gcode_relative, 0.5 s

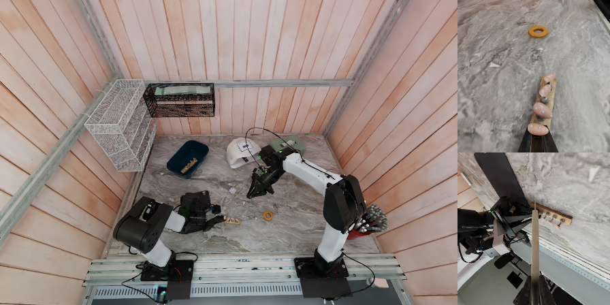R 245 -30 154, -35 66 -67, -23 -75 -62, 7. L 195 87 27, 10 -89 -44, -99 -10 -1, 10. Camera -113 62 871, 64 -1 -77, -2 -100 0

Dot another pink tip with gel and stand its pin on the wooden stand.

T1 G91 G1 X0.7 Y0.7 Z-1.6 A0.0 B0.3 C0.1 S0.0
T2 G91 G1 X0.3 Y-0.3 Z0.4 A-0.2 B0.0 C-0.1 S0.0
